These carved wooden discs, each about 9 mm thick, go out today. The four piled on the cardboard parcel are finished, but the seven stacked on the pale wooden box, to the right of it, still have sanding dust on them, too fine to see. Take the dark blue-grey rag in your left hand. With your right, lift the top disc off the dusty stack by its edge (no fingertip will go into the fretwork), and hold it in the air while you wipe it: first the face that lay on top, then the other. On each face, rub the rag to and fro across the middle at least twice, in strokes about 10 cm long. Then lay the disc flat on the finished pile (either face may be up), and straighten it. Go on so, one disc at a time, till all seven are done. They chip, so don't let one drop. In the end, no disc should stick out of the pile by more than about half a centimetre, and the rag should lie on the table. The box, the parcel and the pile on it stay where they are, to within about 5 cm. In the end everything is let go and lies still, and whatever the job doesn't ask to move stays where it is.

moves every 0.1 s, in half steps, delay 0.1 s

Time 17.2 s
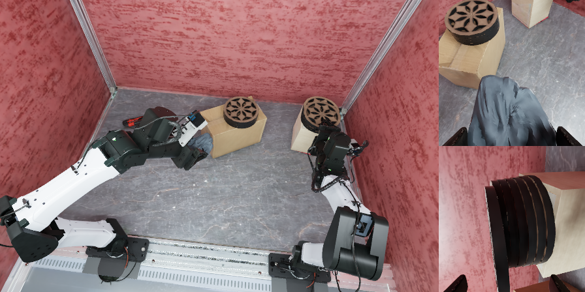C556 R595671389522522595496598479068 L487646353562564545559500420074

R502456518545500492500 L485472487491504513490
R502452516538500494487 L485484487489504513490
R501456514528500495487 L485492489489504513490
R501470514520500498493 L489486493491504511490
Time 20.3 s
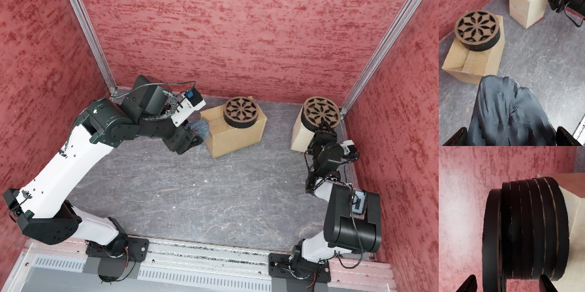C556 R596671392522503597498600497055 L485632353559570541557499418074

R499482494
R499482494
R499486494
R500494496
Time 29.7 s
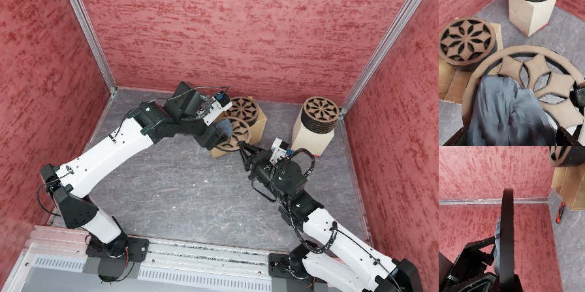C556 R518651356443505582503600495010 L502647365560568541558499418074

R502476500509502505492 L476516484
R504474500511502507492 L521514512497502506490
R504480500507502505492 L560518542497502506490
R502484500504500504492 L578524555495502509490
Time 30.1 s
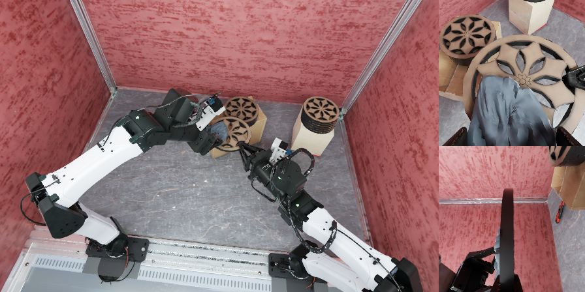C556 R518650356444503583501600497010 L501645364562566542558499418074

R500488498 L580526555495500509490
R498488496 L579526553495500509490
R497488494 L577528549495500509490
R498490496 L575532549495500511490
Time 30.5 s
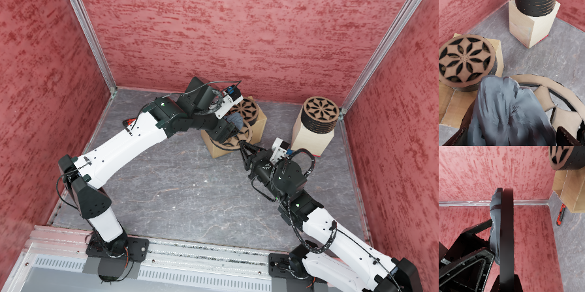C556 R518649356445502583501600498009 L514644374562566543557499418074

R498492496 L573534547493500511490
R498494496 L523540514493500511490
R498498498 L474546478491500513490
R498496498 L435544452491500513490
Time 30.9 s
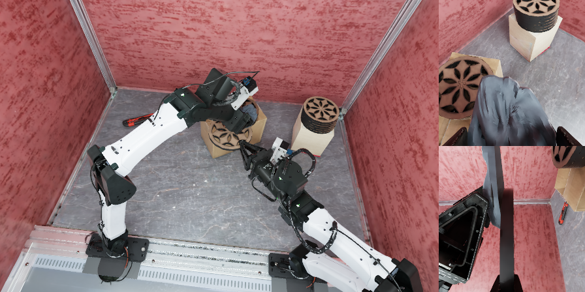C556 R517650355442503582501600497010 L521645379562565543557500418074

R502488502506502501492 L420534441491500511490
R509484505506508501492 L416534440491500511490
R511486507506508501492 L420536443491502511490
R511488507506508501492 L421538447491502511490
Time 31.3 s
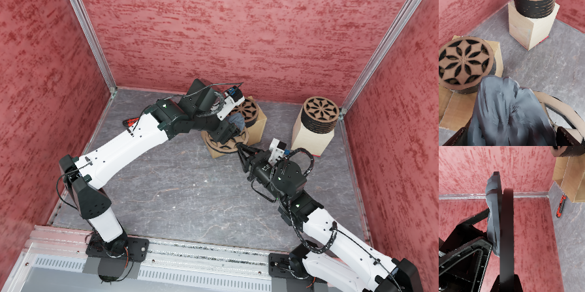C556 R516650355440503580501600497009 L509645369563565544557500418074

R509488507504508502492 L419540448491502513490
R507490505502506504492 L420542445491502513490
R504492504 L470540477491504515490
R502496502 L517536508489504515490
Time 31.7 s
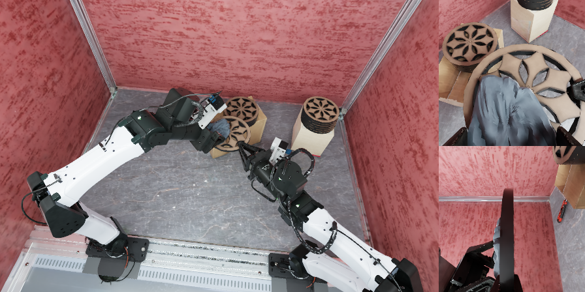C556 R518648356443500582501600500009 L498643362563563545559499419074

L556538537490504517490
R494506497496494500492 L571544547490504517490
R487508491496490500492 L573548547490504517490
R483506490496488500492 L572548543489504515490
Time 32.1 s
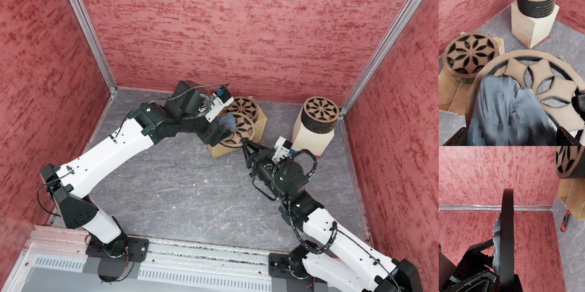C556 R520648357448500585500600501009 L508642370563563545558499419074

R483506490498490500492 L575550545489502515490
R487504491498490498492 L575550545489502515490
R489504493500494498492 L574550543489502515490
R494504497 L525552508489502515490
